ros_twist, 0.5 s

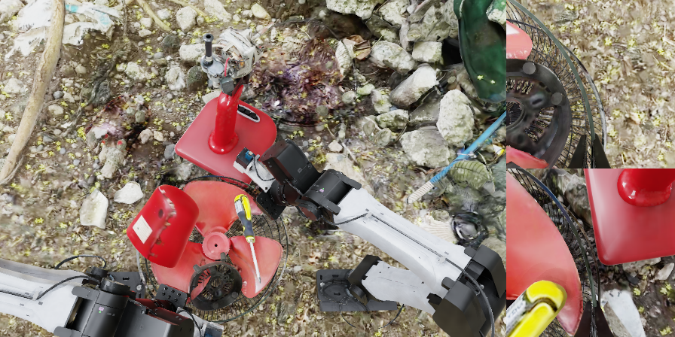R 201 -56 115, 20 44 -87, 79 -60 -13, 3. L -56 86 114, -7 -43 -90, -95 31 -8, 7. Camera 0 2 883, 32 -6 -95, -1 -100 6

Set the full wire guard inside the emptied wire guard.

right_twist: {linear: {x: -0.002, y: 0.001, z: -0.010}, angular: {x: 0.00, y: 0.00, z: 0.00}}
right_gripper: {position: 0.000}
left_twist: {linear: {x: 0.000, y: 0.000, z: -0.010}, angular: {x: 0.00, y: 0.00, z: 0.00}}
left_gripper: {position: 0.000}
